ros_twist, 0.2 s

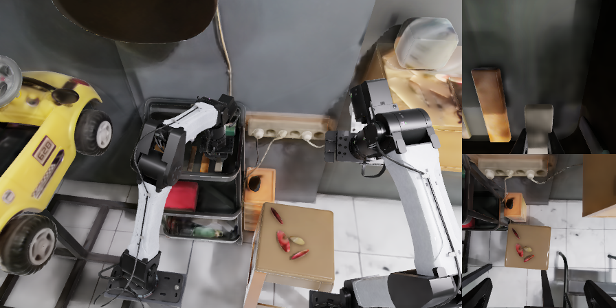R 271 -214 317, 48 1 -88, 3 -100 0, 95. L 419 135 43, 5 0 -100, 5 -100 1, 20. Camera -215 -20 920, 60 11 -79, 13 -99 -3

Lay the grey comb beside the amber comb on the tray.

right_twist: {linear: {x: 0.000, y: 0.000, z: 0.000}, angular: {x: 0.00, y: 0.00, z: 0.00}}
right_gripper: {position: 0.095}
left_twist: {linear: {x: -0.005, y: 0.001, z: -0.037}, angular: {x: 0.01, y: 0.02, z: 0.01}}
left_gripper: {position: 0.003}
